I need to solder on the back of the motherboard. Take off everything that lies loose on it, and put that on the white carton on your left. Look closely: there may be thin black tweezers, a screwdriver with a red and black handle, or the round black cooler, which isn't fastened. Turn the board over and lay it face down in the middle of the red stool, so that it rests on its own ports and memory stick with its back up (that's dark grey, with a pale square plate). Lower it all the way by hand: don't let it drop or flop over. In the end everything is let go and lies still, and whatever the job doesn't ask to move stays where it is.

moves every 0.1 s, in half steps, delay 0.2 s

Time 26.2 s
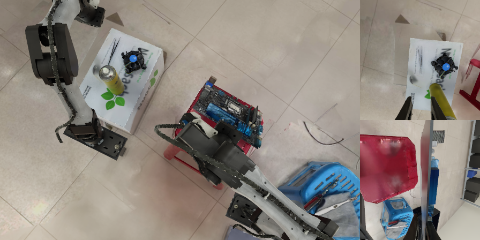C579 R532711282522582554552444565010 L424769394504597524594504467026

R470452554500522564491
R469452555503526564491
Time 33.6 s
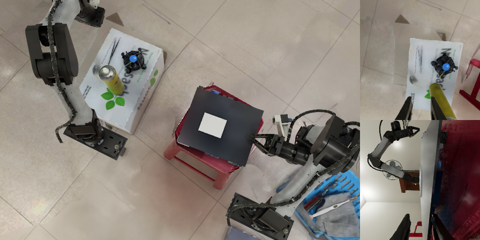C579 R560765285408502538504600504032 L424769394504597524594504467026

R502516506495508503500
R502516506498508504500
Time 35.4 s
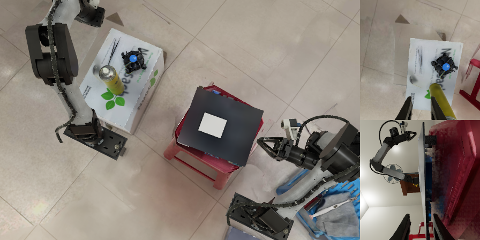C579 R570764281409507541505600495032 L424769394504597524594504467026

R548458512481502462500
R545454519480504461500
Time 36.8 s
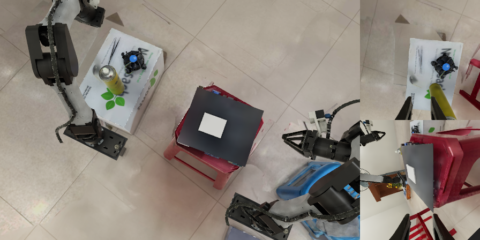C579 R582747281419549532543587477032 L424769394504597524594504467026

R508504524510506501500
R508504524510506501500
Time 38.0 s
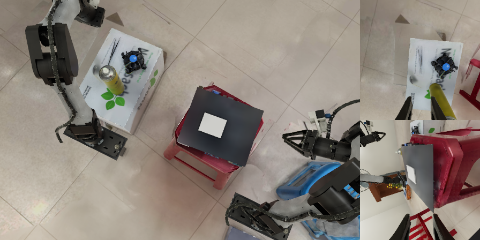C579 R582747282419548534543588478032 L424769394504597524594504467026

R504506510
R502506506
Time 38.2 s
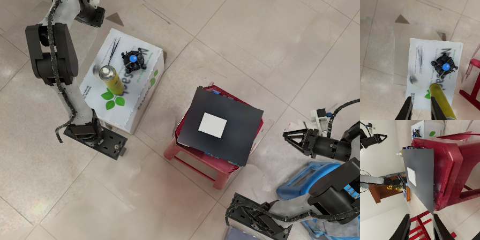C579 R583747283420548536543588479032 L424769394504597524594504467026

R500506504
R500506504
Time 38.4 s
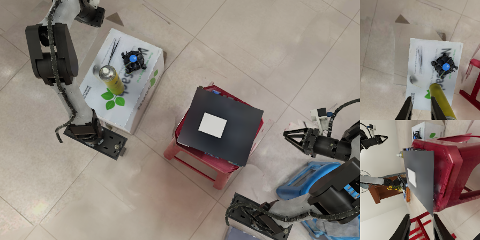C579 R583747284420548536543588480032 L424769394504597524594504467026

R499506503
R499506503
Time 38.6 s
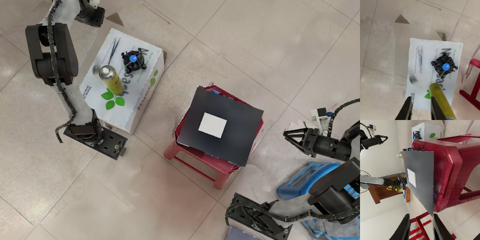C579 R583747284420548536543588480032 L424769394504597524594504467026

R499504503
hold
hold
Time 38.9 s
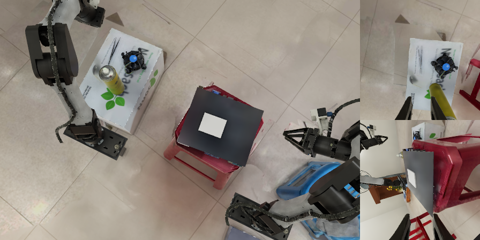C579 R583747284420547537543588480032 L424769394504597524594504467026

hold
hold
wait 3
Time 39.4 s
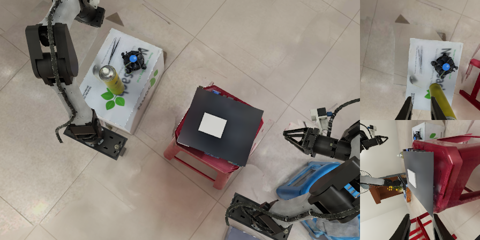C579 R583748284420547537542588479032 L424769394504597524594504467026

hold
hold
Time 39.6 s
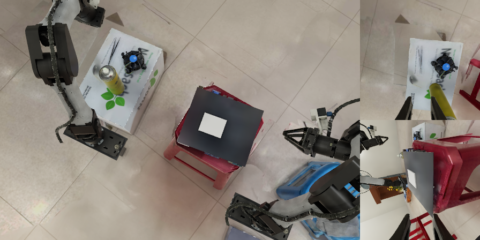C579 R583748284420547537542588479032 L424769394504597524594504467026

done
